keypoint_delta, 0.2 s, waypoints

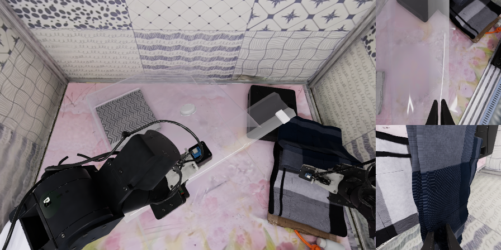R 417 593 135, 18 82 54, 24 -57 79, 13. L -12 446 89, 48 83 28, 50 0 -87, 3. Camera 766, 0 90 44, 100 0 0

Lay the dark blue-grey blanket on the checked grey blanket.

R490529448501489515494503494 L500500500498500503502501496
